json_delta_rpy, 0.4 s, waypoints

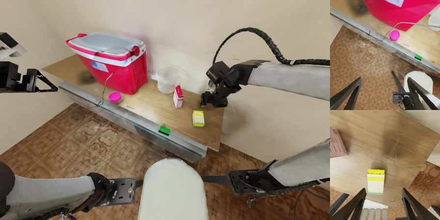R 345 -177 112, 20 -1 -98, -12 -99 -1, 73. L 281 476 306, 48 0 -88, 0 -100 0, 93. Camera 38 92 511, 58 -5 -81, -5 -100 3

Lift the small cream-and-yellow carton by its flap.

{"right": {"position": {"x": 16.3, "y": 32.4, "z": -34.9}, "rotation": {"roll": 0.3, "pitch": 1.4, "yaw": -2.7}}}
